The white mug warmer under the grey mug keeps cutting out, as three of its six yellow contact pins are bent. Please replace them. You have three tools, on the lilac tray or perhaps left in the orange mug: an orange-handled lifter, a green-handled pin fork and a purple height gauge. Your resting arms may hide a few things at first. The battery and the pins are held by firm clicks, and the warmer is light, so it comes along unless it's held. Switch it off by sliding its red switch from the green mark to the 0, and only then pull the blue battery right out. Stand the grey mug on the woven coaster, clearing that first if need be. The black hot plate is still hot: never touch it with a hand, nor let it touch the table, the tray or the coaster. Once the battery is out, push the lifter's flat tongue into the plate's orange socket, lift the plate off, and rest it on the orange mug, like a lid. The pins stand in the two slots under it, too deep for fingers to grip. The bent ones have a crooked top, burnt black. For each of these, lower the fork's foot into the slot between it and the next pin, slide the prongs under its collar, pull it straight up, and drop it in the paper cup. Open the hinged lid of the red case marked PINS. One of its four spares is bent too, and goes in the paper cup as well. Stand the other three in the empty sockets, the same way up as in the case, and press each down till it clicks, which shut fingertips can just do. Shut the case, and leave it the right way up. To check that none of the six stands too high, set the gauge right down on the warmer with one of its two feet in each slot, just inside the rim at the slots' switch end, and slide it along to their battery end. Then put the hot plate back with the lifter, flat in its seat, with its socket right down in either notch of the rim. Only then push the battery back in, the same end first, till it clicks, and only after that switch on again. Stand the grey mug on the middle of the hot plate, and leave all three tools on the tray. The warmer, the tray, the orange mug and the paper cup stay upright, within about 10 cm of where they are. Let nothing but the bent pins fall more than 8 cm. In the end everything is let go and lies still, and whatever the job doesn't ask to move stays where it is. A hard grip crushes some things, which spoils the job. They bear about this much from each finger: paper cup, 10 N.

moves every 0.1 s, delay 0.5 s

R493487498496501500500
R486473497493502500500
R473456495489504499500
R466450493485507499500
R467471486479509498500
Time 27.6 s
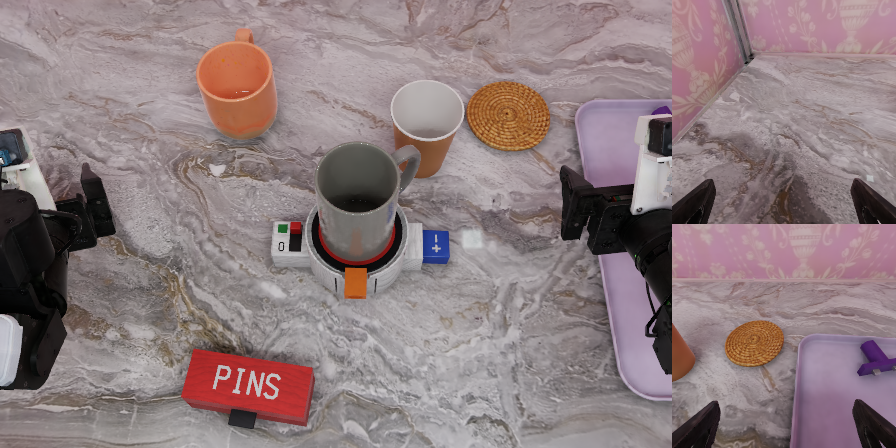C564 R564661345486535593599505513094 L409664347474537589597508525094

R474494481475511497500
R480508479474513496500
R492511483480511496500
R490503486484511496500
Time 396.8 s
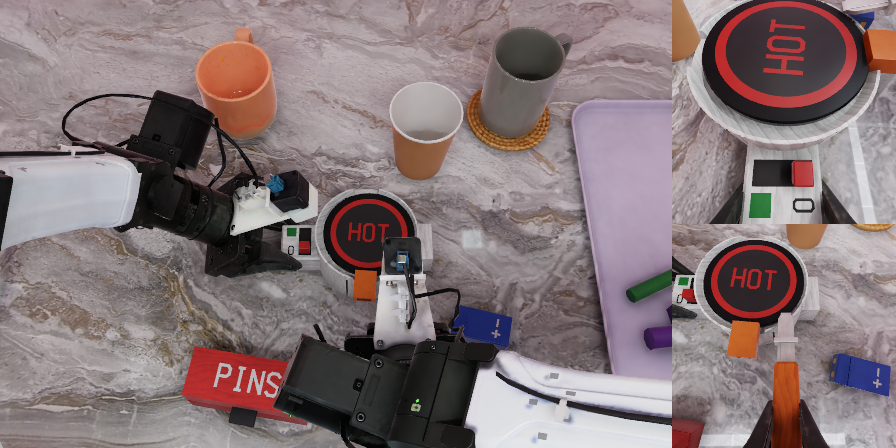C564 R506663300502576565600497501017 L480679331573568497499496400044

hold
hold
hold
R501502500
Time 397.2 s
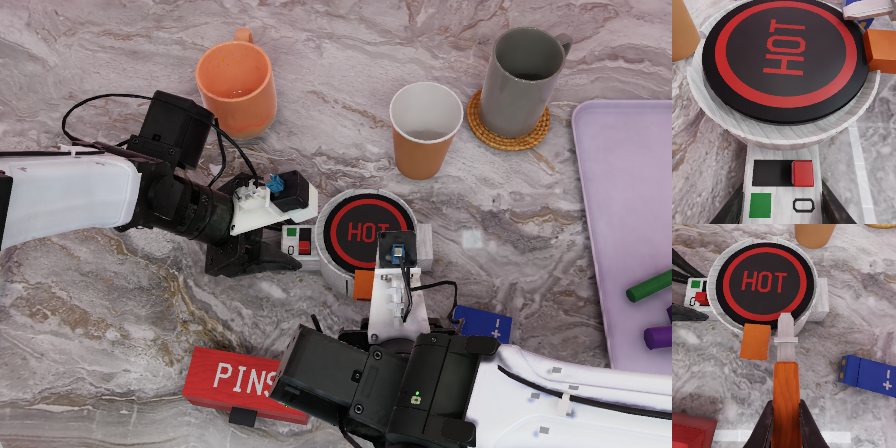C564 R504662300499577564600500501017 L480679331573568497499496400044

R501505500
R501506500
R502508500
R503509499
R504509499
R504509499
R504508498
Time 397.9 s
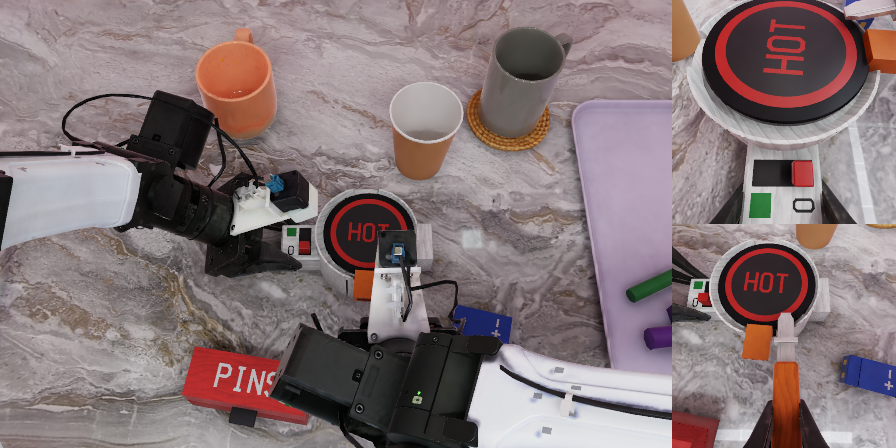C564 R504662300498577564600501502017 L480679331573568497499496400044

R505509498
R505509498500501497490
R504508498
R503506499
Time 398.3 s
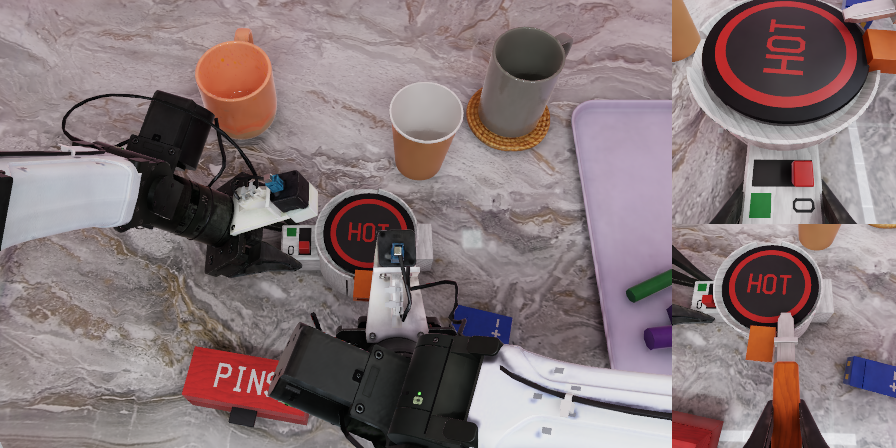C564 R503662301497577564600502502017 L480679331573568497499496400044

R502503500
R502502500
R502502500
R502502499
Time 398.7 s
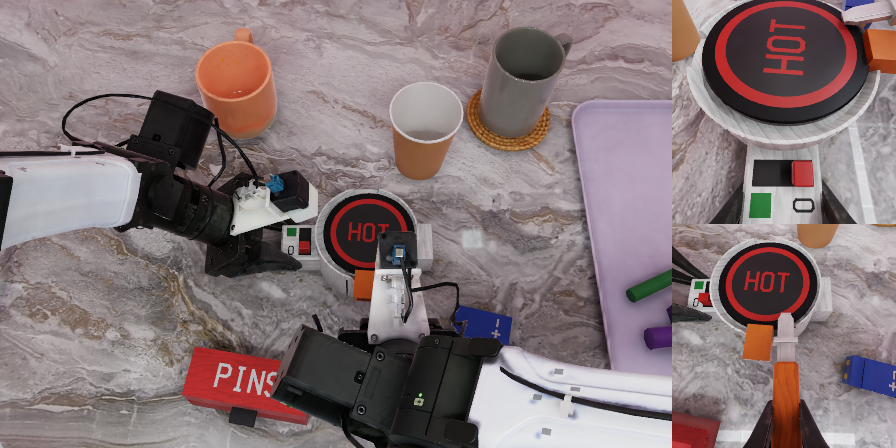C564 R504663300498577564600501502017 L480679331573568497499496400044

R502502499
R502501499
R502501499
R502501499
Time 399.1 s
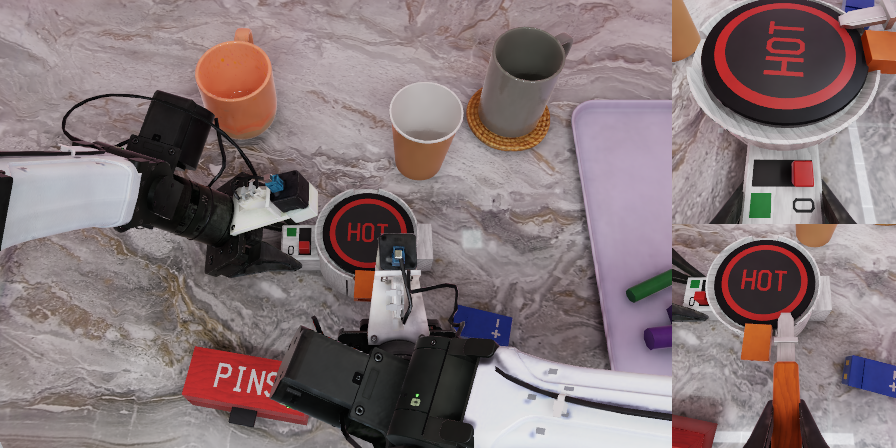C564 R504664301499577564600501501017 L480679331573568497499496400044

R502501499
hold
R501488500
R502475500
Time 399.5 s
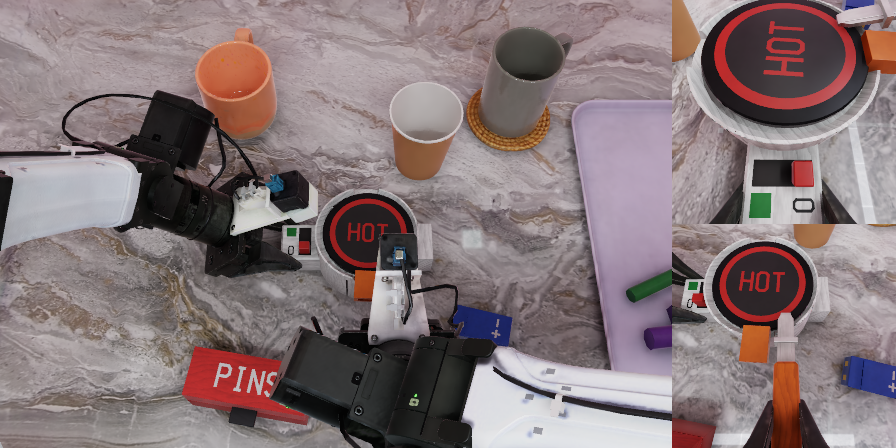C564 R504664301500576565600500500017 L480679331573568497499496400044

R514474508
R523474516502500502490
R527478521504500504490
R530489522504499502490
R527494523505497502490
R526496526505497504490
R513492520505496505490
R510490522506496506490
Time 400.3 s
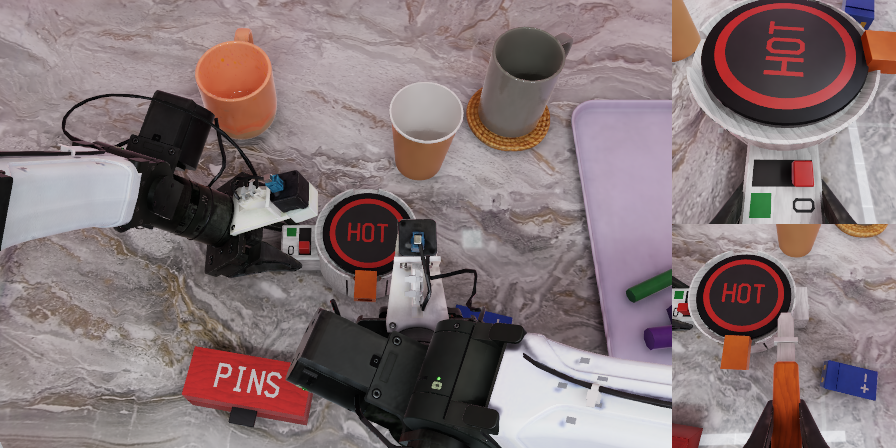C564 R511660303503577564600497498017 L480679331573568497499496400044

R512490525507495506490
R522493528507496506490
R513490523507496506490
R509488525508495506490
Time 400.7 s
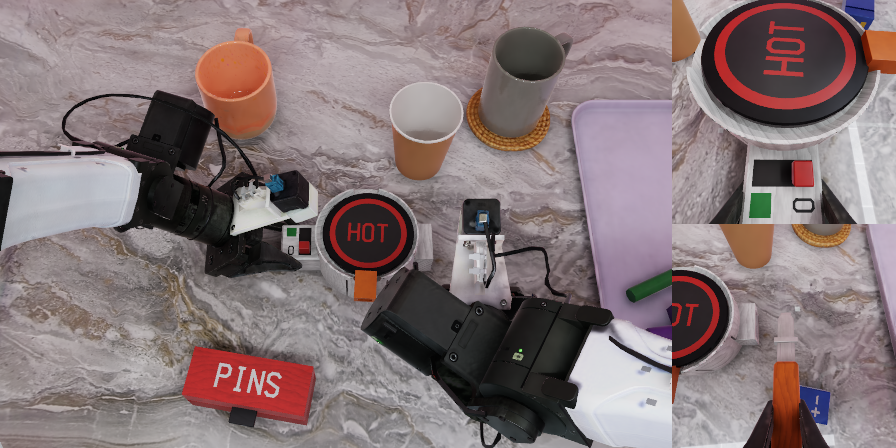C564 R525662309508576565600494495017 L480679331573568497499496400044

R510489528509494506490
R520491531509496506490
R511488526509495506490
R508485528510494506490
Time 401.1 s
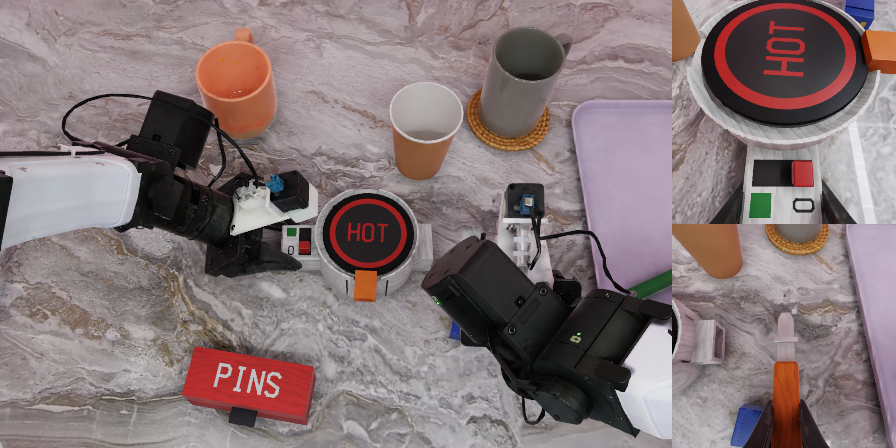C564 R536664314509575566600493493017 L480679331573568497499496400044

R511485531511494506490
R520487534511495506490
R511485528511495505490
R509484530512493505490
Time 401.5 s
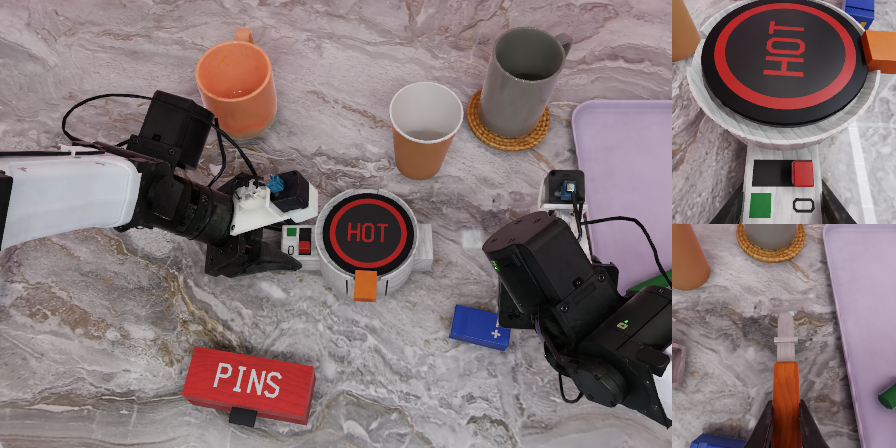C564 R545667319511574566599493492017 L480679331573568497499496400044

R512485533512493504490
R523488537512495504490
R514487531511494503490
R511485532512492503490
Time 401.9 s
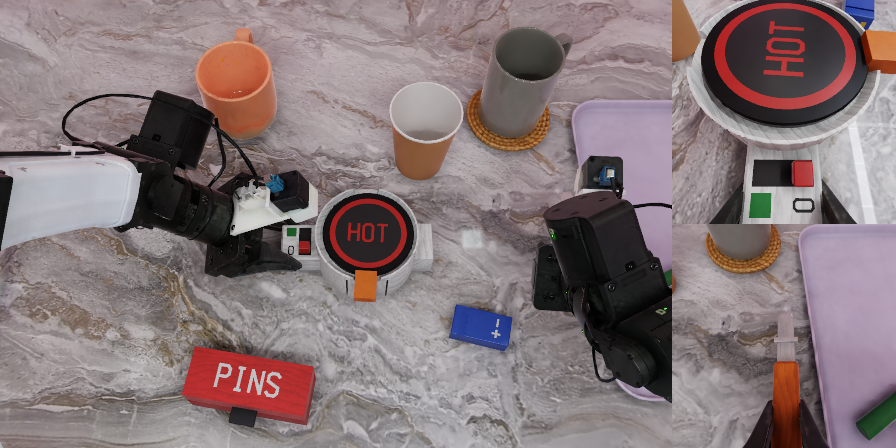C564 R555668324511573567599495490017 L480679331573568497499496400044

R512483533513492502490
R516485533513494502490
R514483532513494502490
R506480529513493502490
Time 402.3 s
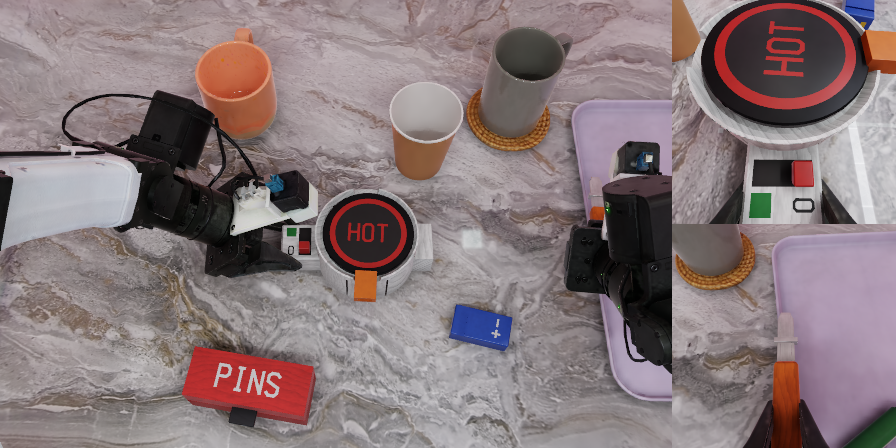C564 R564670329511572569599497488017 L480679331573568497499496400044

R504478528513494501490
R503476528513494501490
R504476527513495501490
R504475527513496501490
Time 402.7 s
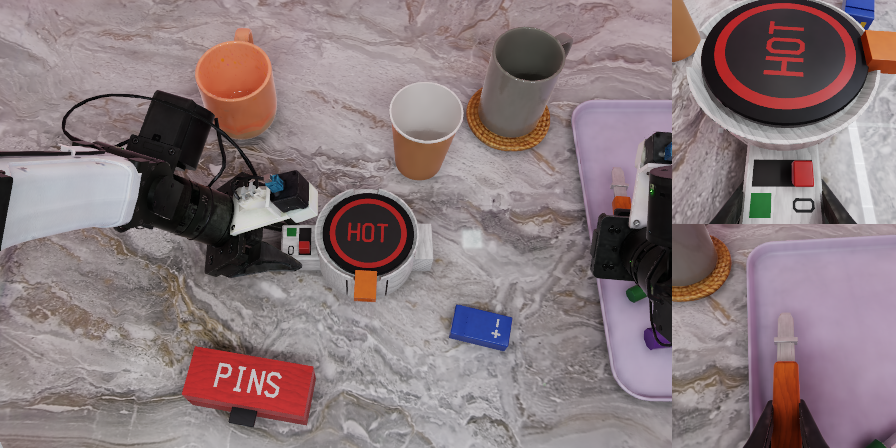C564 R571673334509571570599498489017 L480679331573568497499496400044

R503474528513496500490
R503474528513496500490
R504474528513496500490
R503474527513496500490
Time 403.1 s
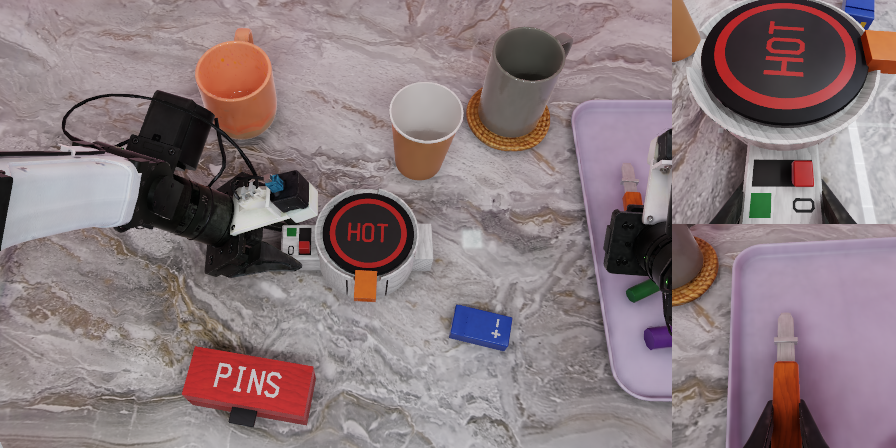C564 R575674336508570571599498490017 L480679331573568497499496400044

R501473526513496500490
R498473525513496500490
R498472524512496500490
R498473523512496500490
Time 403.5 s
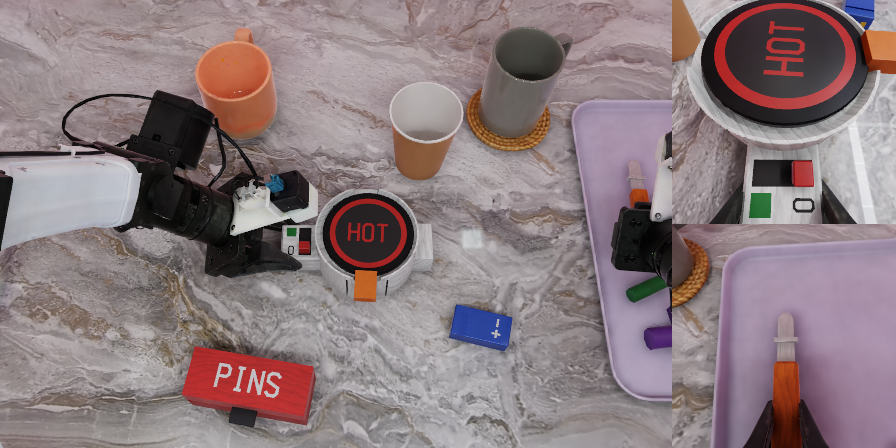C564 R577675337508570571599498490017 L480679331573568497499496400044

R498473522512496500490
R498475521511496501490
R498477519510497500490
R498482513508498500490
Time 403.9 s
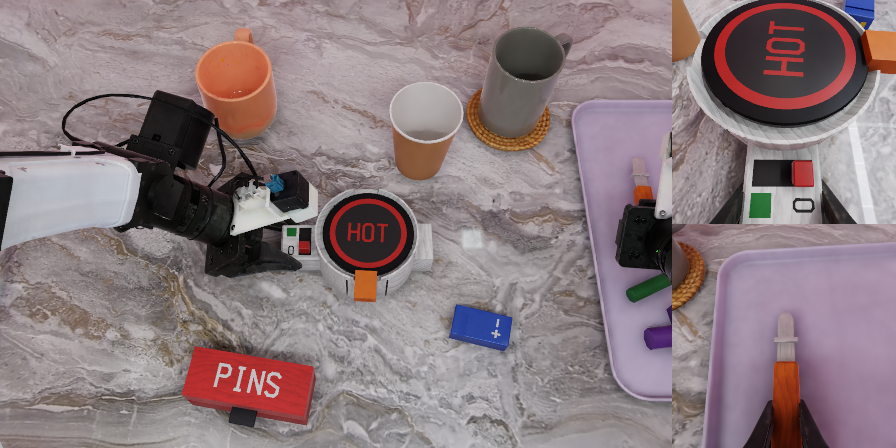C564 R578675338508569572599498490017 L480679331573568497499496400044

R498490506505499500490
R499496502
hold
hold
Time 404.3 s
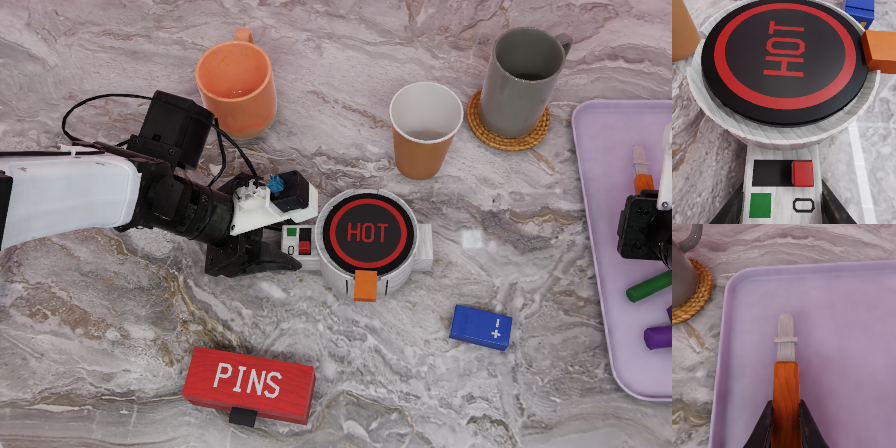C564 R578672341507566575600499492017 L480679331573568497499496400044

hold
hold
hold
R500501498
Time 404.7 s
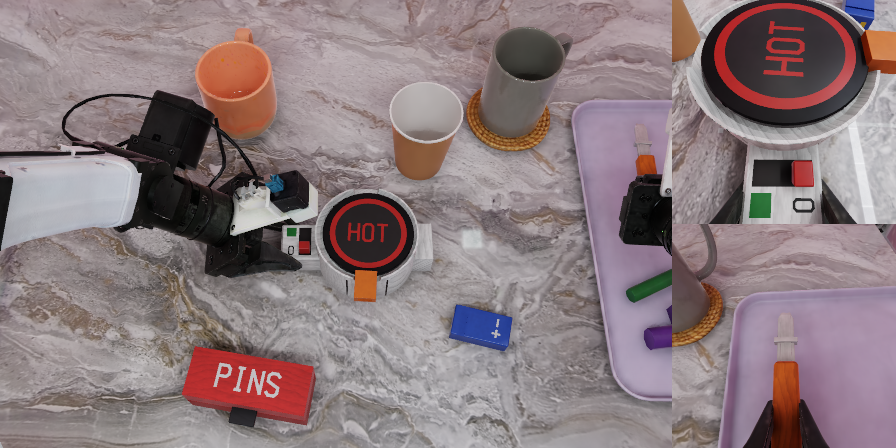C564 R578669344505561579600500493017 L480679331573568497499496400044

R500501498
R500502498
R500502498
R500503498
R500503498
R500503498
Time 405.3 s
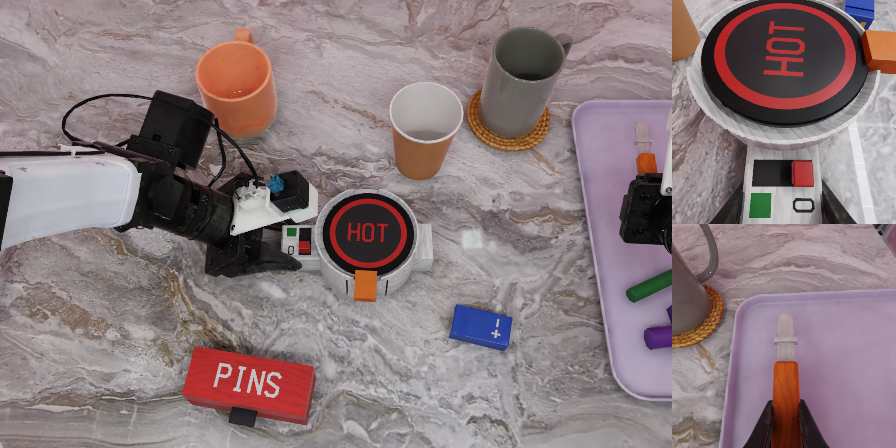C564 R578668345505561579600500493017 L480679331573568497499496400044

R500502498
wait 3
R500510502
R501517504
R501519505
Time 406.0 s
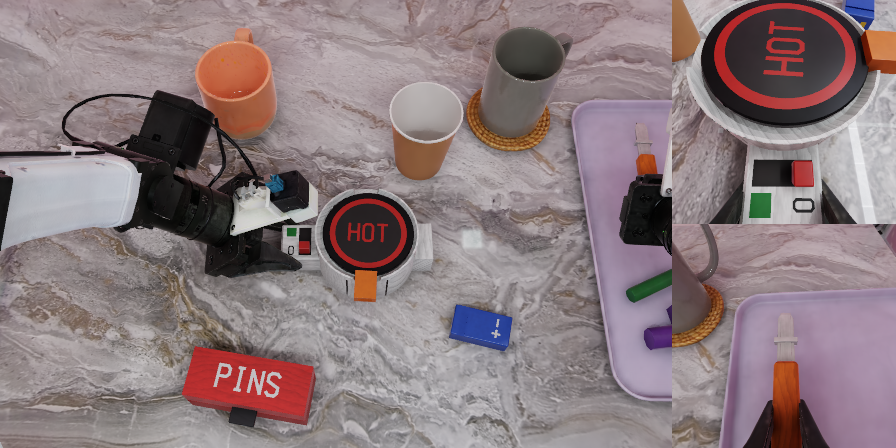C564 R578669344505561579600500493017 L480679331573568497499496400044

R501519506
R501513507
R501510508
R501510506
R501510505
R501510504
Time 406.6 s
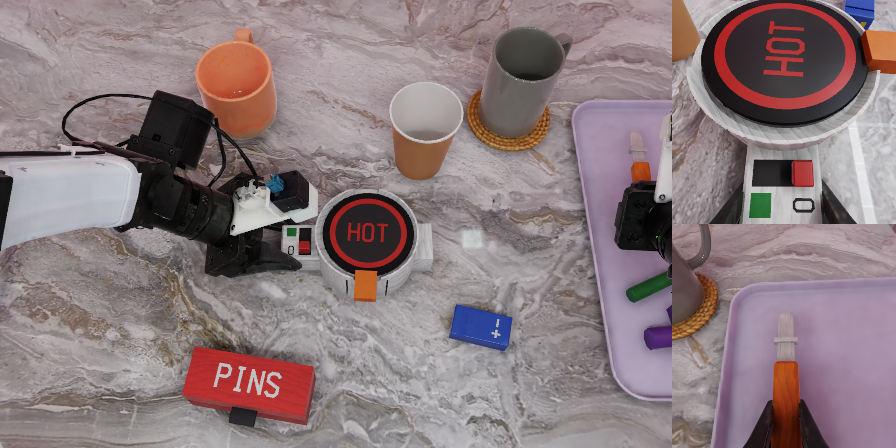C564 R578673344505563578600500494017 L480679331573568497499496400044

R501511503
R501510502
R501507502
R501504502
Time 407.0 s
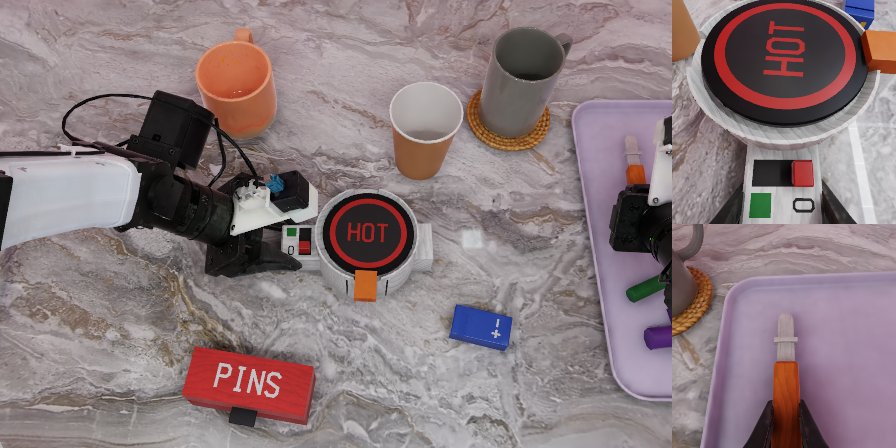C564 R578676346505562578600500494017 L480679331573568497499496400044

R501503502
R501504501
R501504501
R501504500
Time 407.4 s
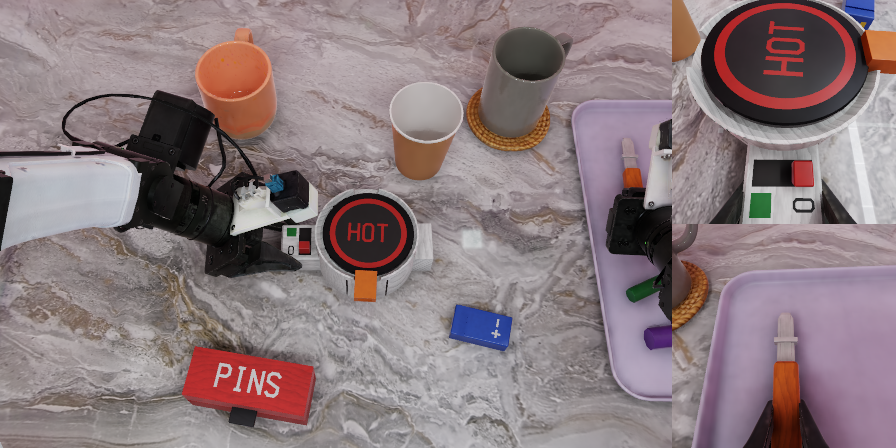C564 R578679346505562579600499494017 L480679331573568497499496400044

R501503500
hold
hold
hold
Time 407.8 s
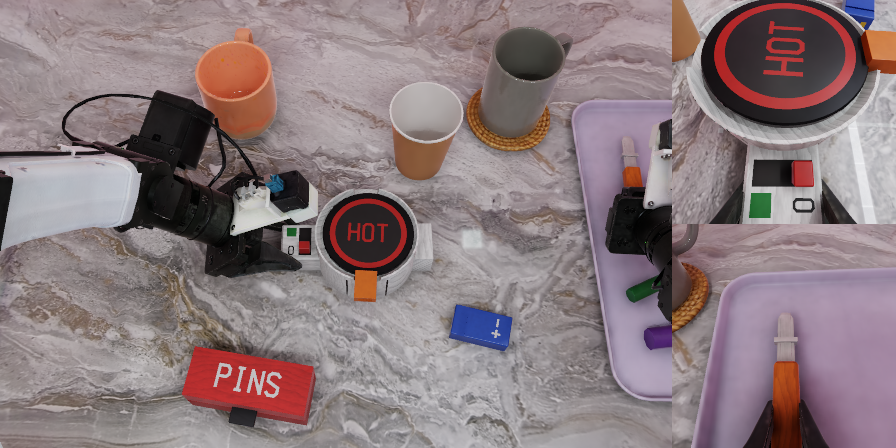C564 R578679346505561579600499494017 L480679331573568497499496400044

hold
hold
hold
R500500500499500500520
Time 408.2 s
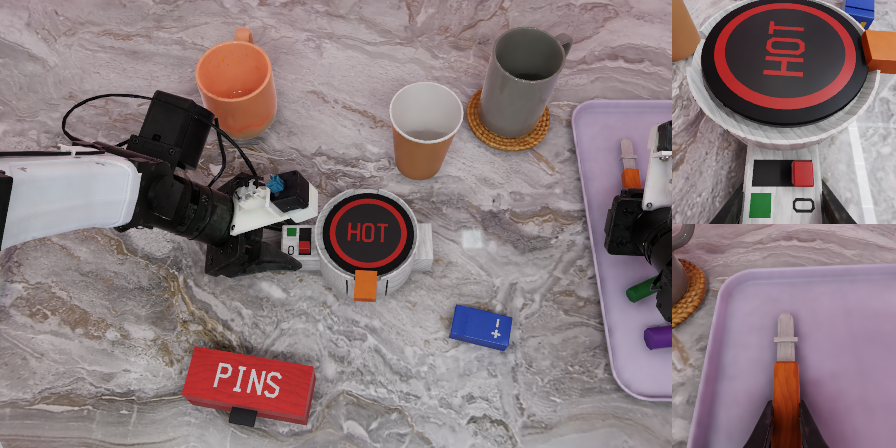C564 R578680346505561579600499494017 L480679331573568497499496400044

R500500500499500500520
R500500500499500500517
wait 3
R500488498
R499477495
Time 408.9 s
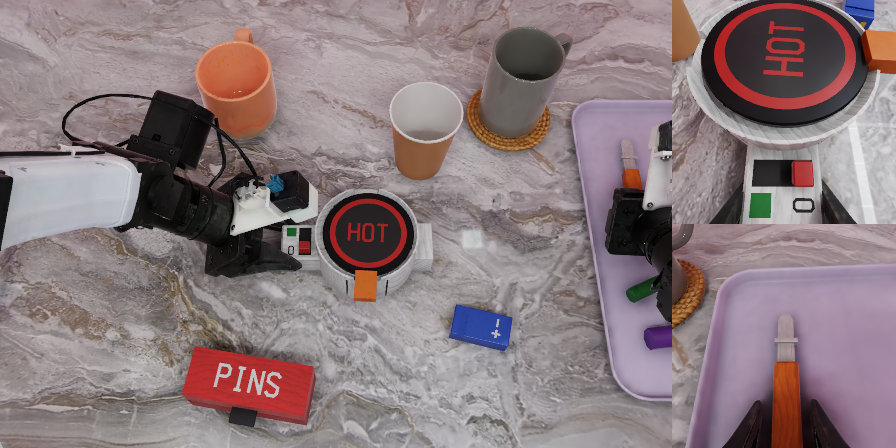C564 R578680346506561579600499493035 L480679331573568497499496400044

R494469488500495500500
R489467484502490500500
R482480478500483501500
R476495471498477500500
R472505467496473500506
R468504467497470500506
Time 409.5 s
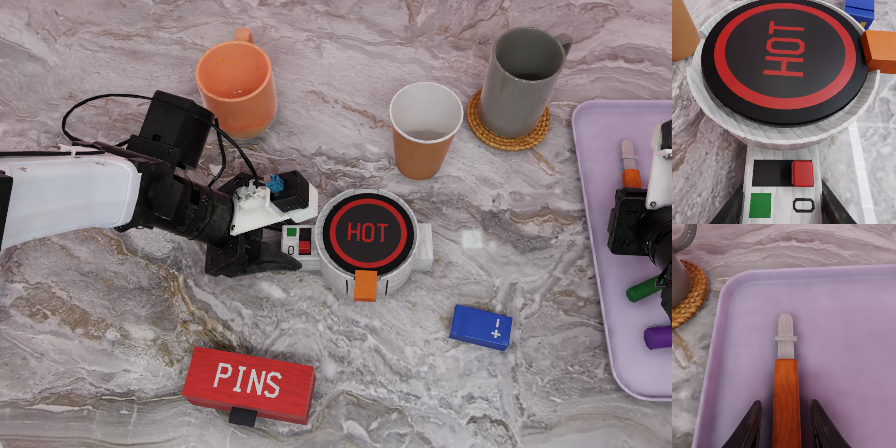C564 R578676345505562579600500493036 L480679331573568497499496400044

R467499469500469500505
R466498469501469500500
R466500468501468500500
R466502467500468501500
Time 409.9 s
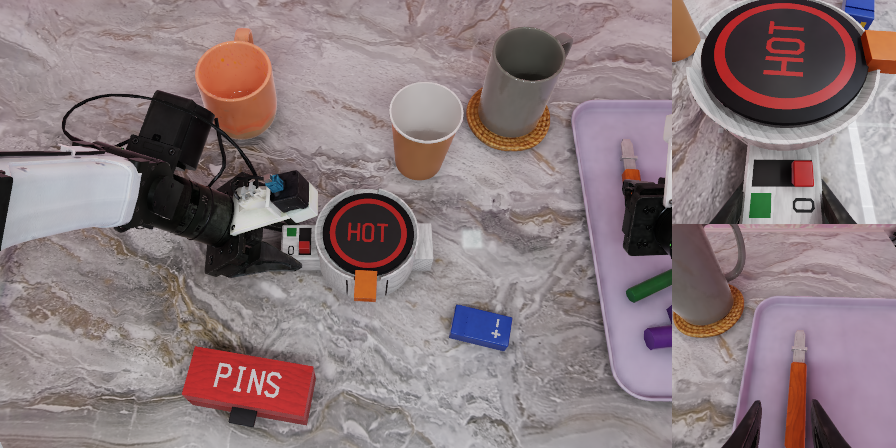C564 R575667341494558581600501507037 L480679331573568497499496400044

R466504466500468501505
R465506464501468501505
R464507463501468501505
R465507463501468502500
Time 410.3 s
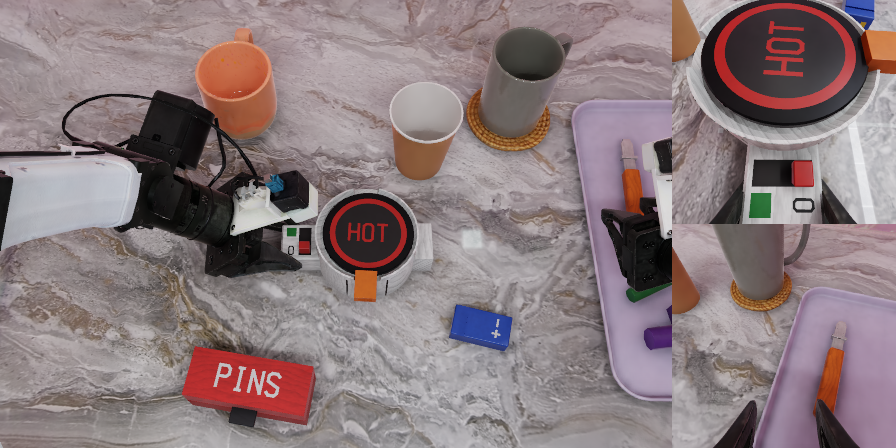C564 R568666333473558577595501532043 L480679331573568497499496400044

R466507464501468502500
R467508464502469502500
R468509464502469503505
R469508465502470503505
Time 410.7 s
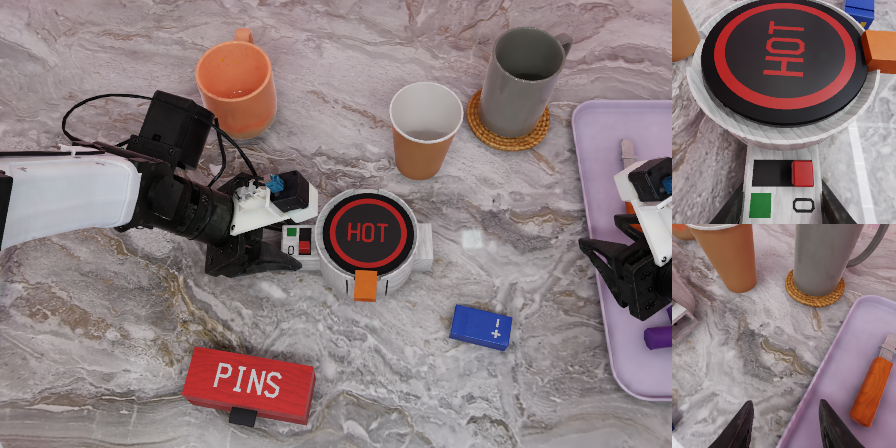C564 R561666325453557568582500557047 L480679331573568497499496400044

R475505472501476503500
R477502476502478503500
R480500480502481503500
R480500481501482503500
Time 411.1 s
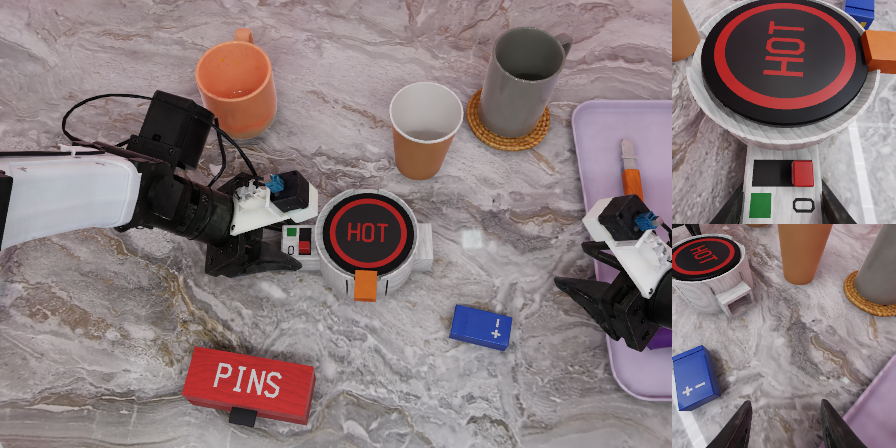C564 R554668317437556553564499577050 L480679331573568497499496400044

R482500481501484504500
R486499485500488504500
R487499486500489504500
R487498487500489504500
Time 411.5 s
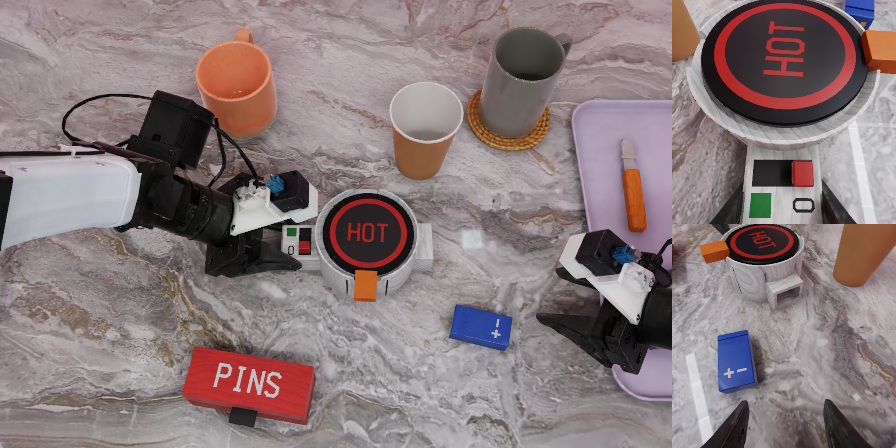C564 R549671311427556539546498589053 L480679331573568497499496400044

R487498486500489504500
R487498486499489504500
R488498487499491504500
R490498489498493504500
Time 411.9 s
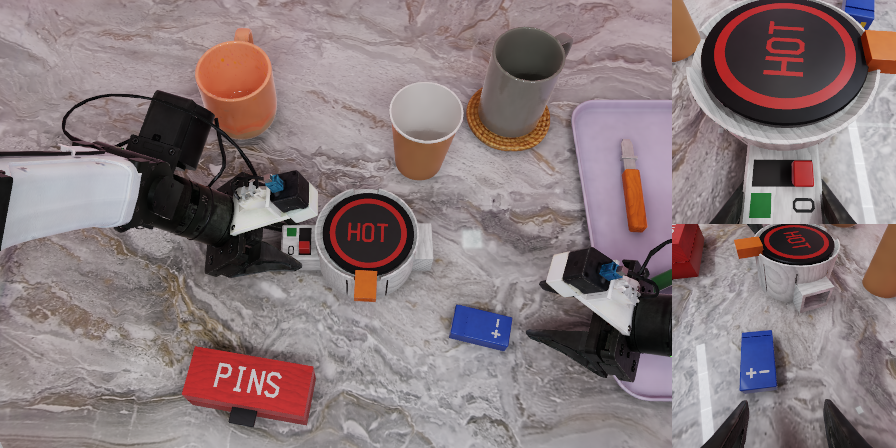C564 R546672307422555531535497594053 L480679331573568497499496400044

R492497491498495504500
R493497492498496504500
R493497492498496504500
R494497493498497504500
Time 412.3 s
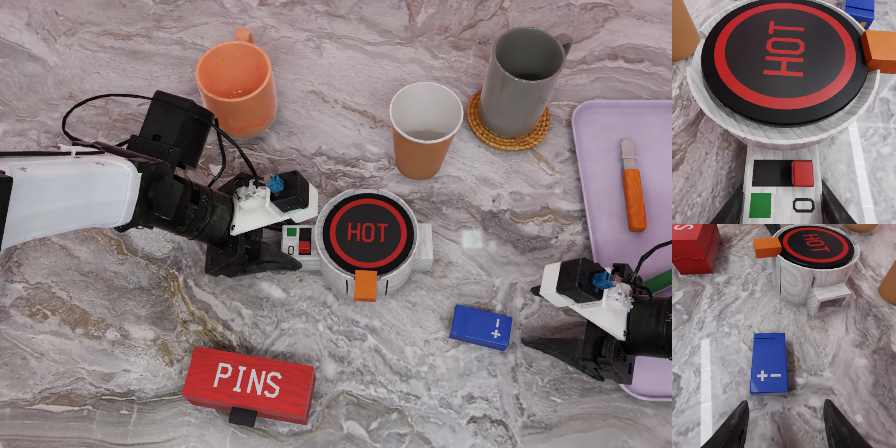C564 R544672306420555526528496596053 L480679331573568497499496400044

R495497494498497503500
R497498496
R498499497
hold
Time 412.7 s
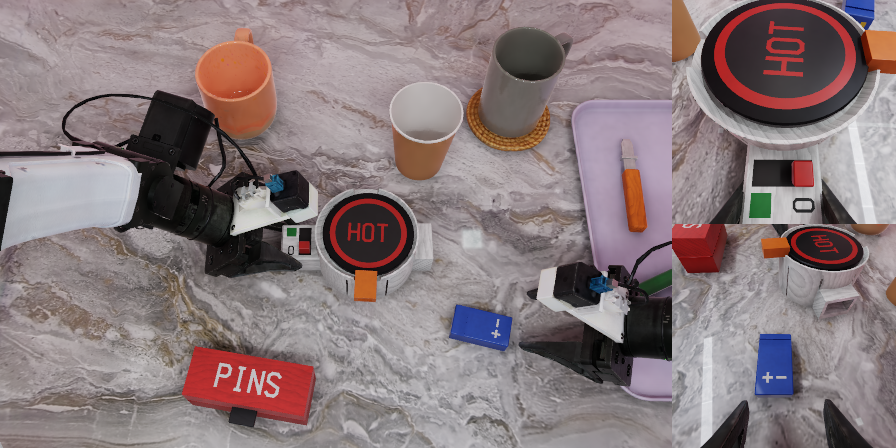C564 R543672305419554524525495597053 L480679331573568497499496400044

hold
hold
hold
R497510501500501501500
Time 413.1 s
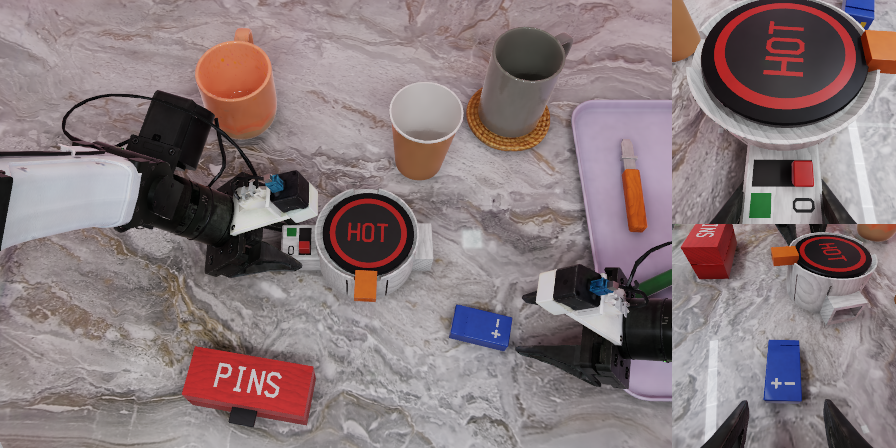C564 R542672304417552521523497597053 L480679331573568497499496400044

R494517502500502502500
R494519502500502502500
R494516504502503502500
R494511509504503502500
R494509508504503502500
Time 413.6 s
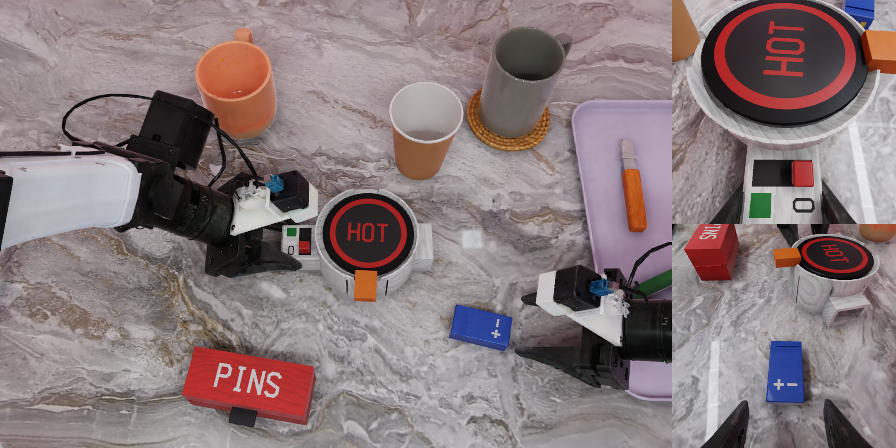C564 R542672303417552520522498597053 L480679331573568497499496400044

R495508508503503502500
R496505507503503501500
R496504506502502501500
R495504505
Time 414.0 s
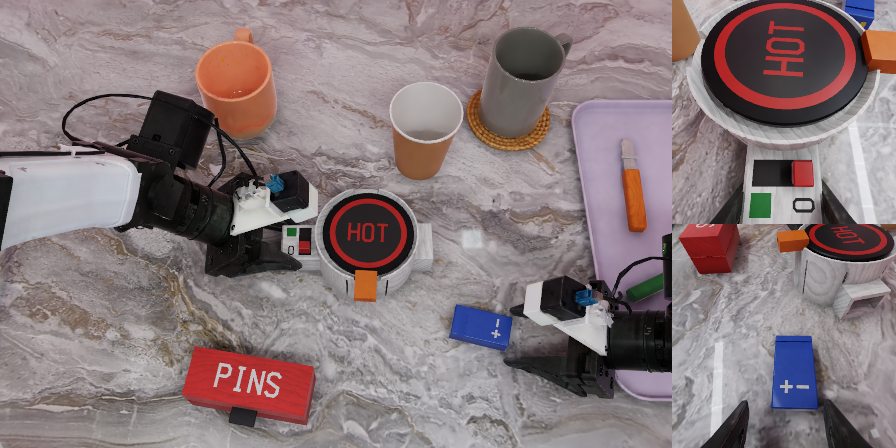C564 R540678302416551519522500597053 L480679331573568497499496400044

R494505505
R495505504
R498503503501503499500
R501503503501503499500
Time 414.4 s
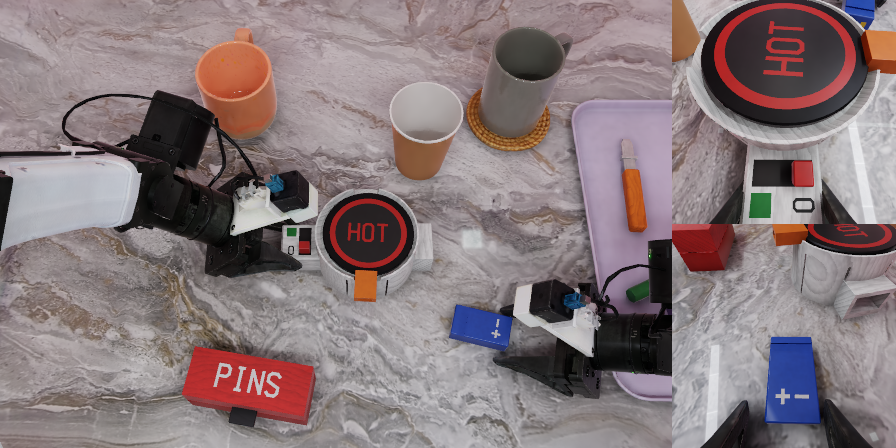C564 R538680304416550520523499597053 L480679331573568497499496400044

R503503502501503498500
R503503502501503498500
R503503502500503498500
R503503502500502498500
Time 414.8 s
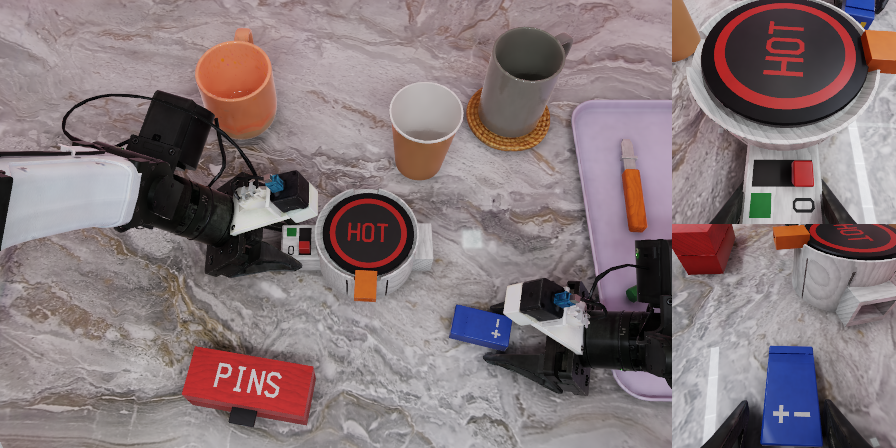C564 R535681304415548520522499597053 L480679331573568497499496400044

R503503502
R503503502
R502503501
R502503501
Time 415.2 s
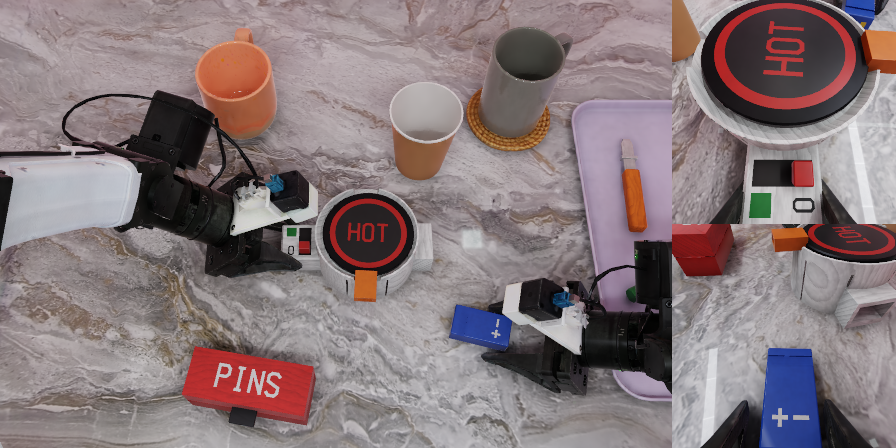C564 R535681305415548521523499597053 L480679331573568497499496400044

R502503501
R502502501
R501502501
hold
hold
R501502501
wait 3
R501501501500501499460
R501501500500501499460
R501501500500501499465
R501501500500501499467
R501501500500501499467
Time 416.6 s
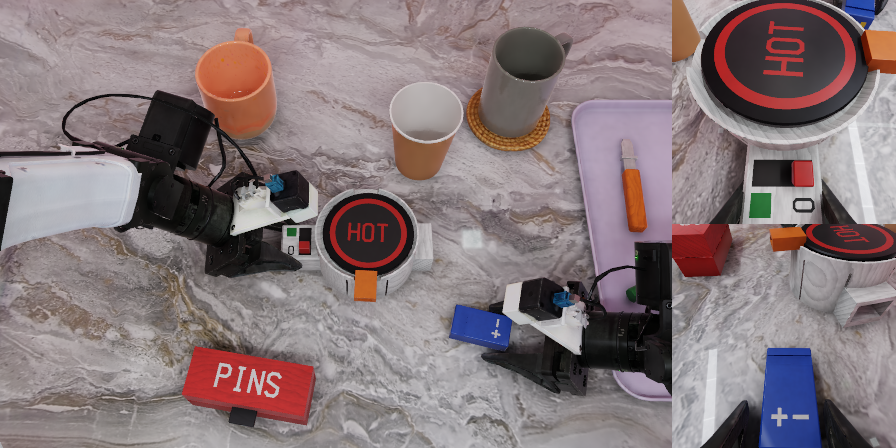C564 R535681305415548521524499597054 L480679331573568497499496400044

R501501500500501499467
R501490504
R502479508500500498490
R502473521499498496490
